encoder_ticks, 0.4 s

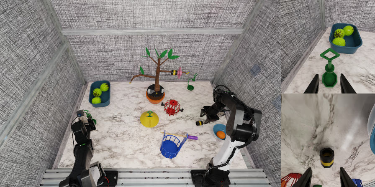R joints -15 112 82 -66 -13 64, 332 -354 59, -4 24 -97, -98 -18 0, 50. L joints 23 55 14 22 6 2, 302 412 142, 91 27 -33, 28 -96 -1, 35. Camera -123 70 887, 64 0 -77, 0 -100 -1
1879,3318,2977,1292,1900,2776,50,2314,2675,2206,2295,2120,2076,35

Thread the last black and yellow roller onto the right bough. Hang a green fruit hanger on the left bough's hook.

1891,3332,2927,1350,1889,2788,51,2303,2792,2226,2390,2110,2071,34
